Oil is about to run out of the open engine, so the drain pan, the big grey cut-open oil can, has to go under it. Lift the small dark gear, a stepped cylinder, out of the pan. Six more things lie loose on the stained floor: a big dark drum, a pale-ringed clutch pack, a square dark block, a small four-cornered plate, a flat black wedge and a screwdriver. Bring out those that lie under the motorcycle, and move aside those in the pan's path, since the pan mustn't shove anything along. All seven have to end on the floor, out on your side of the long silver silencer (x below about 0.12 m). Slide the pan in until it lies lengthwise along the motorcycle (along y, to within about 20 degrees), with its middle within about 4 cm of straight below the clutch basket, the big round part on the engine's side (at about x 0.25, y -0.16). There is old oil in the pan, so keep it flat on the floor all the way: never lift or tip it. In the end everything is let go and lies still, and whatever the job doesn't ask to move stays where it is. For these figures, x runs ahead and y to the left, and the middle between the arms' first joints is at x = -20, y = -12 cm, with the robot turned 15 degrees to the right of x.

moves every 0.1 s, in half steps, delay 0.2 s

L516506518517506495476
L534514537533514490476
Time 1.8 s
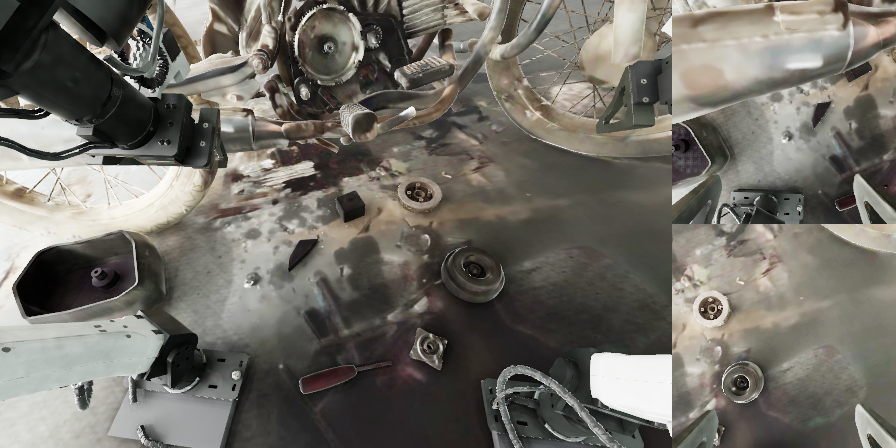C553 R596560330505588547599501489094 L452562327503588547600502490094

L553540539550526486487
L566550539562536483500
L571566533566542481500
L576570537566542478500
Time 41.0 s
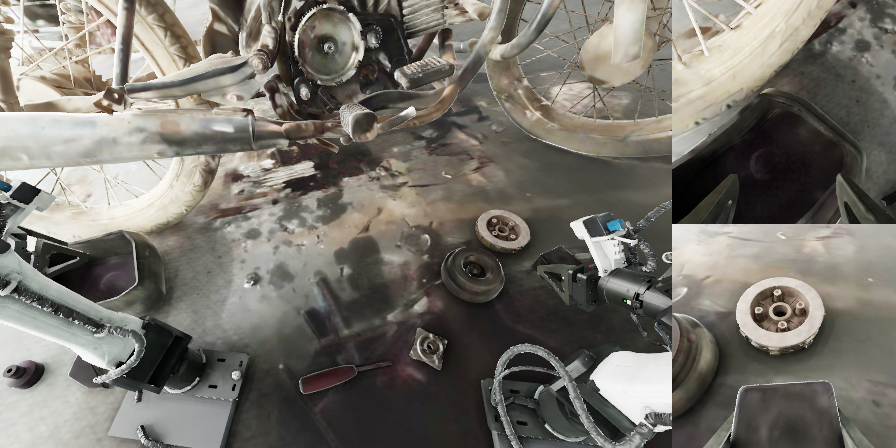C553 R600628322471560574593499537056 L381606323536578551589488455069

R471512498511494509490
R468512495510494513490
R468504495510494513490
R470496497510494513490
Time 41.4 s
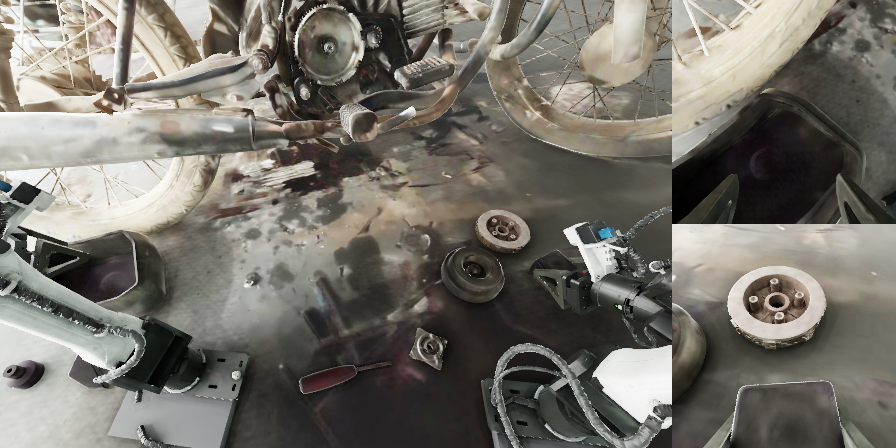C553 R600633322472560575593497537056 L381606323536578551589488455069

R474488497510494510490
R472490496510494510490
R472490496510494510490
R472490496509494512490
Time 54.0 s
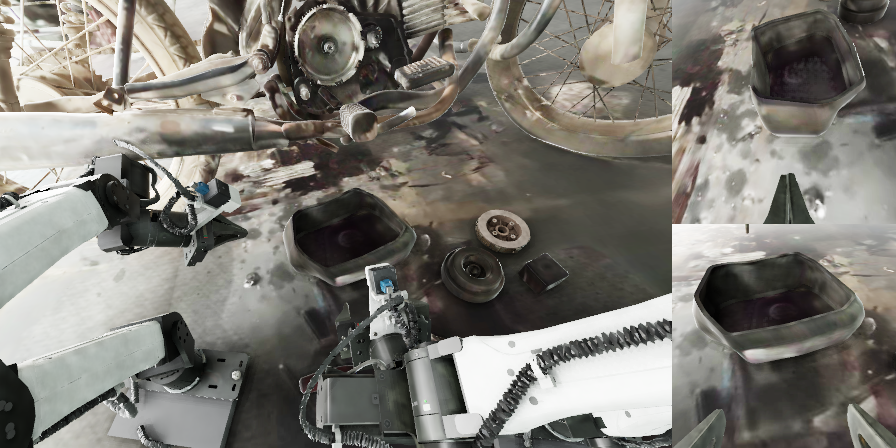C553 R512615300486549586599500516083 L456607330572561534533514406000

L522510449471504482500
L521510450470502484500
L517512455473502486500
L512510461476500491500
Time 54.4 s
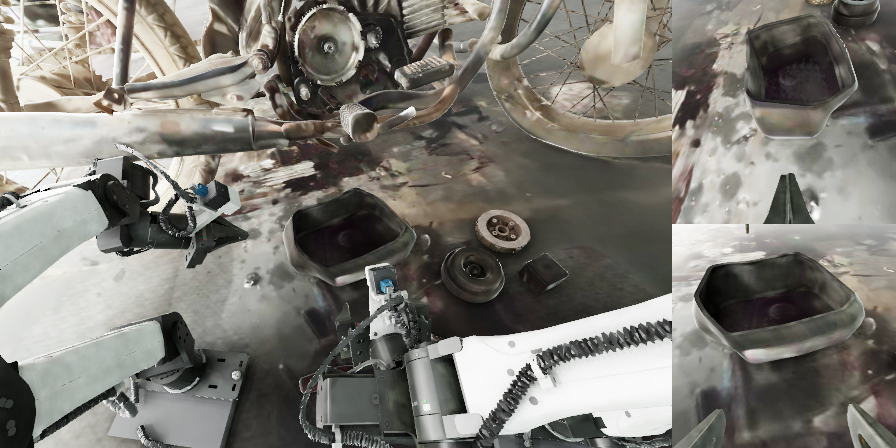C553 R512615300486549586599500516083 L458607328574559531531510406000

L509512466479500494500
L505512474484500495500
L505510481488500499500
L503506490493500499500
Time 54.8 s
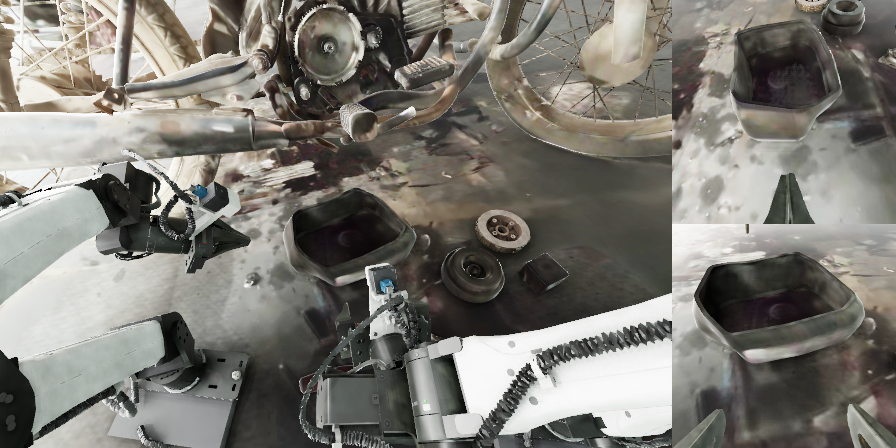C553 R512615300486549586599500516083 L459608325577559526531502405000

L501502496
hold
hold
hold
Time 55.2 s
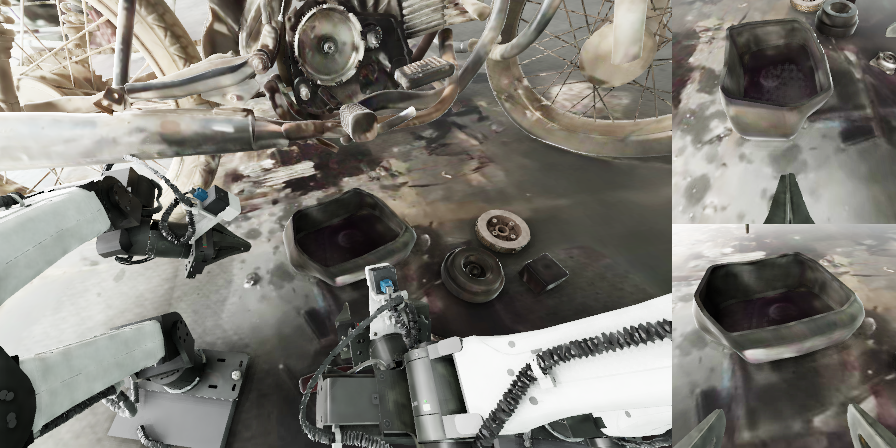C553 R512615300486549586599500516083 L459608323577559524531499405000

hold
R491502505502492504500
R480504510502486507500
R484512518505482509500
R490514523505480509500
R495510529507480511500
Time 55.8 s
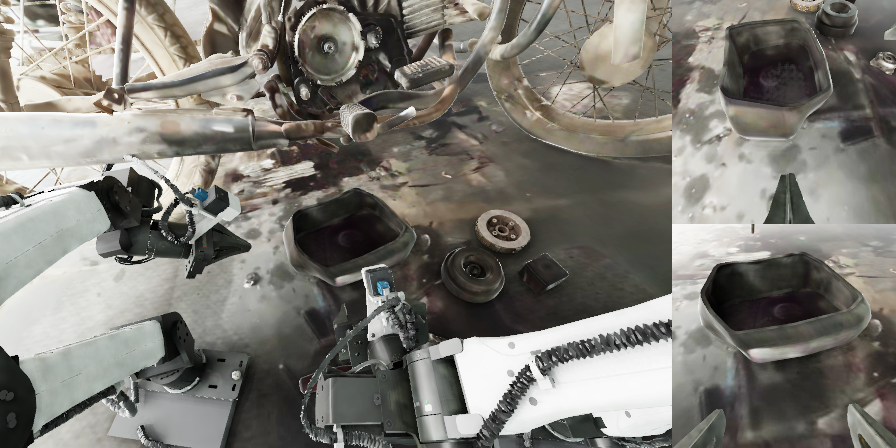C553 R511616300482548586598499521083 L459608323577559524531499405000

R491502531507480513500
R488500531508480516500
R487498530508480516500
R484496530509480517500
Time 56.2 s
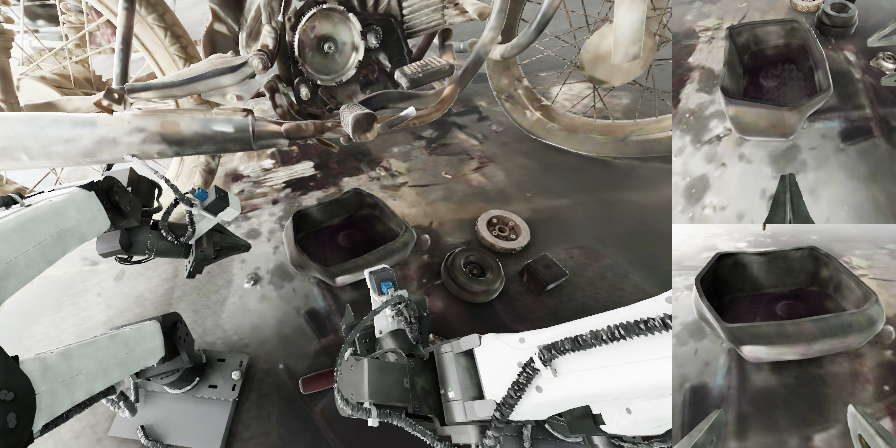C553 R513621304476546585596497529083 L459608323577559524531499405000

R482494532509480517500
R483498535509480515500
R489506537509480512500
R489508537507484508500
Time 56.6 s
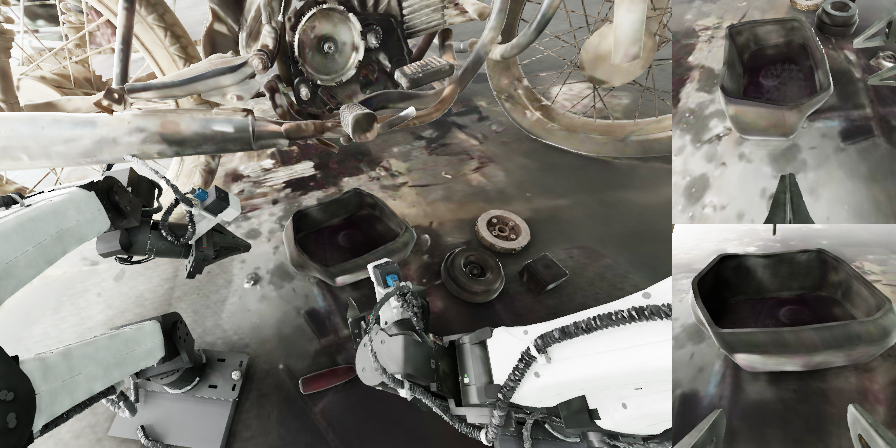C553 R513624309469543585594499535083 L459608323577559524531499405000

R490506538505486507500
R487496536504492508500
R488494534502494507500
R488492531502498507500
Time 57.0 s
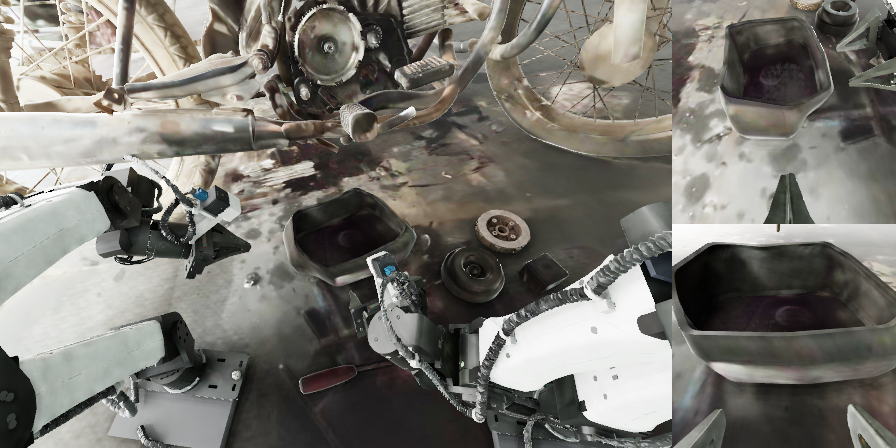C553 R514628315467544584593497538083 L459608323577559525531499405000

R481490534502502507500
R469486542504508508500
R465482548504510508500
R470486555503514505500
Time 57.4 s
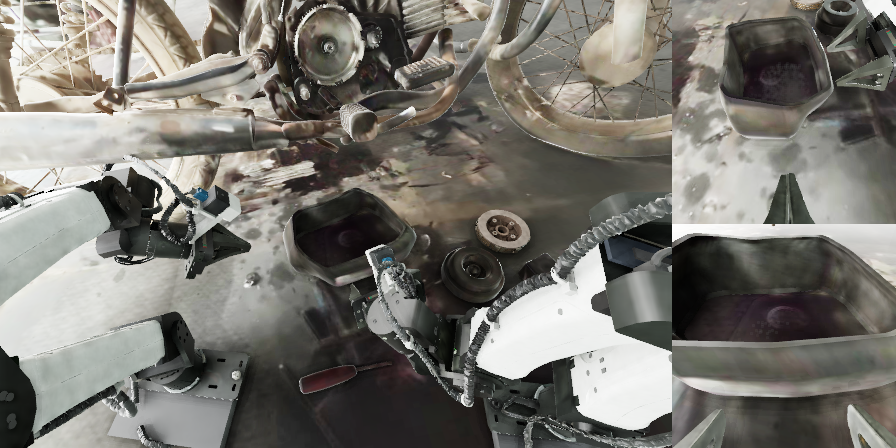C553 R513629319469545584593496536083 L459608323577559525531499405000

R476490560503516505500
R479492565503520505500
R481494566503520505500
R485496567502522504500
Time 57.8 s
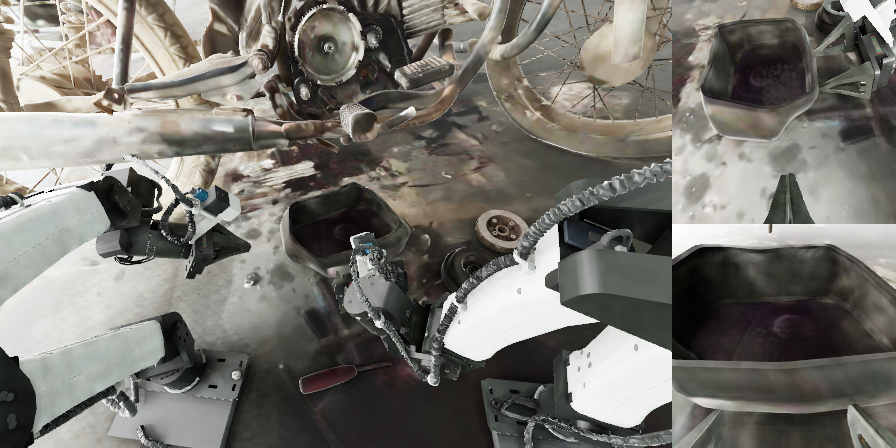C553 R506628326474544586595497531083 L459608323577559525531499405000

R490494568502522504500
R494498569502522501500
R498498570502524501500
R501502570502524501500
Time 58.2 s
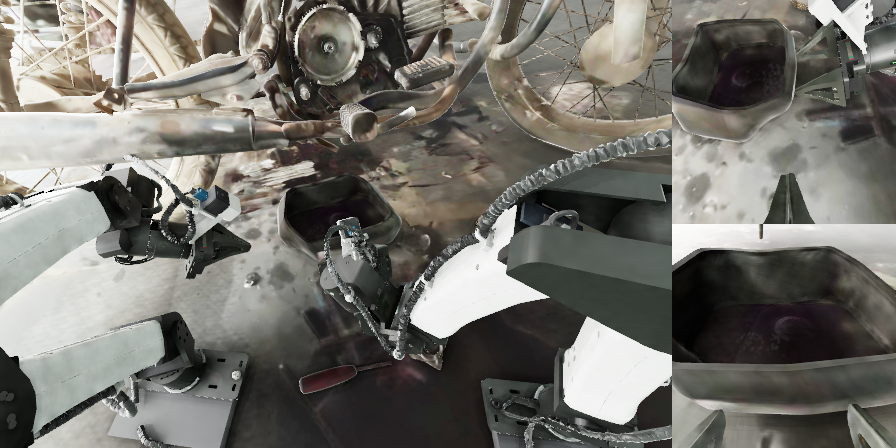C553 R501627335480543588597498523083 L459608323577559525531499405000

R503502571502526501500
R507504572500526500500
R509506573501526498500
R513508574501526498500
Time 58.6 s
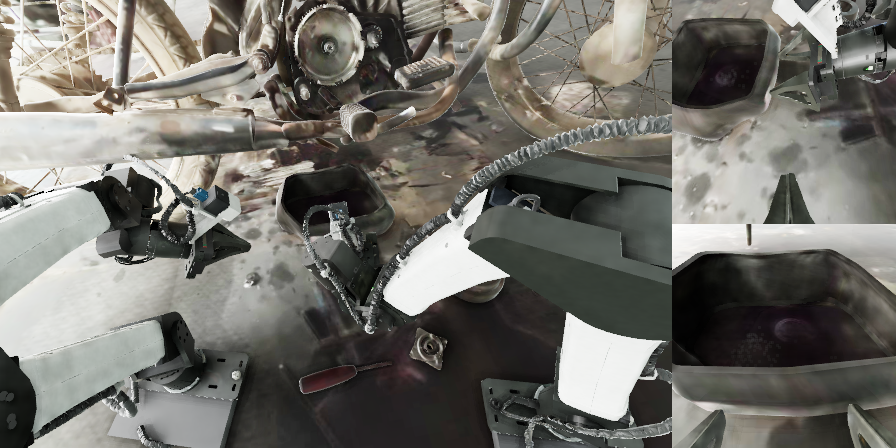C553 R497627343487543589599498515083 L459608324577559525531499405000

R514506572501524498500
R516506571501522498500
R514504570502518501500
R517504566502516501500
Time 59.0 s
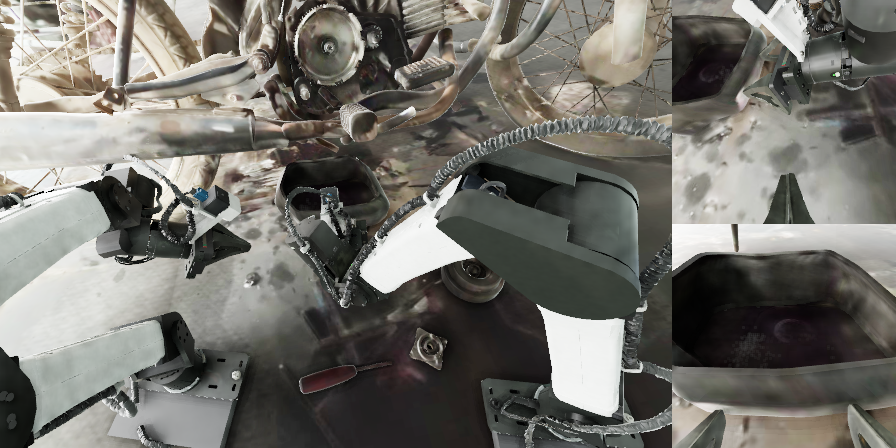C553 R495627352494543590600498507083 L459608324577559525531499405000

R517506562502512501500
R525508543502510501500
R529508525502510501500
R531508496500510500500
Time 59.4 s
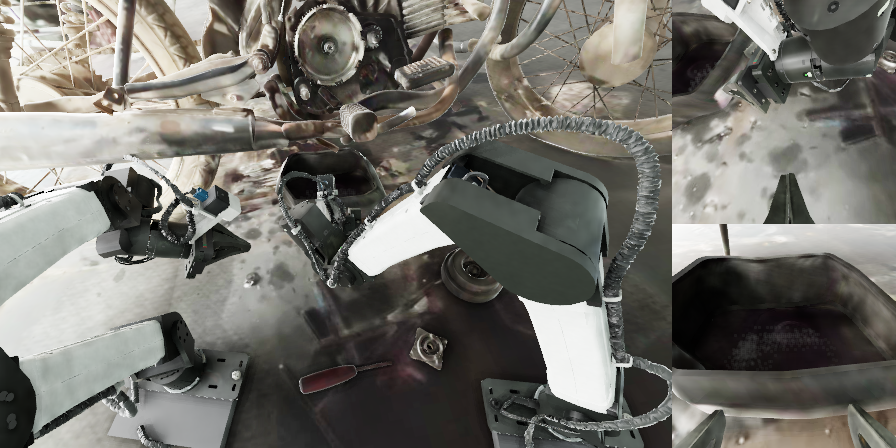C553 R494626359498542591600499503083 L459608324577559525531499405000

R534508473498512499500
R539504441495512496500
R541494412493512492500
R525462397494506498500
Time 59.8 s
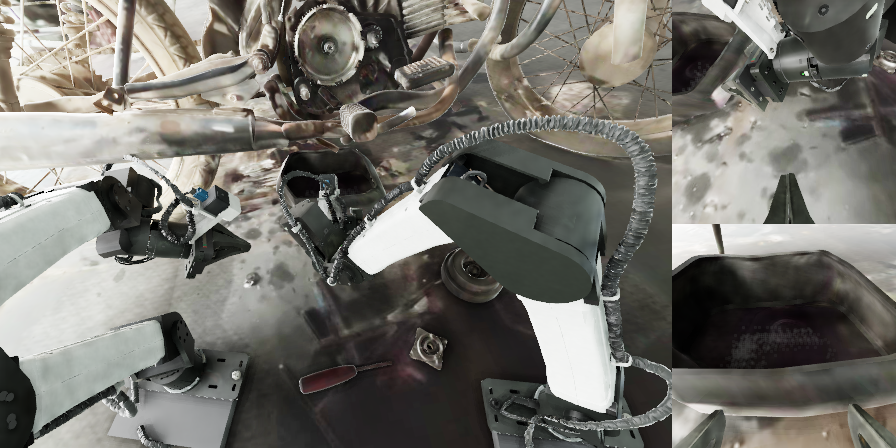C553 R497629357502545589600497499084 L459608324577559525531499405000

R515430400498506503500
R510420426500506510500
R506426447501504511500
R512452471502506507500
